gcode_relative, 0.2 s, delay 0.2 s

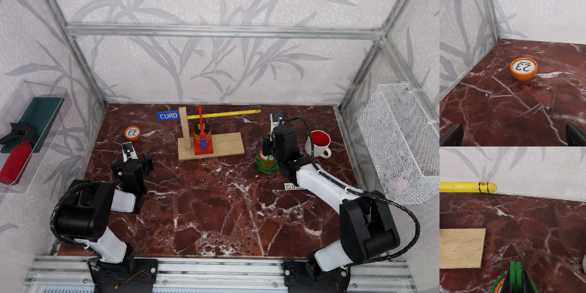R 431 -177 183, 87 8 -48, 11 -99 4, 9. L 380 348 96, 87 39 -30, 37 -92 -11, 96. Camera -146 6 945, 57 0 -82, 2 -100 1

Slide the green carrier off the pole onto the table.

T1 G91 G1 X-25.8 Y4.6 Z-5.3 A0.1 B-0.2 C-3.0 S0.0
T2 G91 G1 X0.0 Y0.0 Z0.0 A0.0 B0.0 C0.0 S95.8
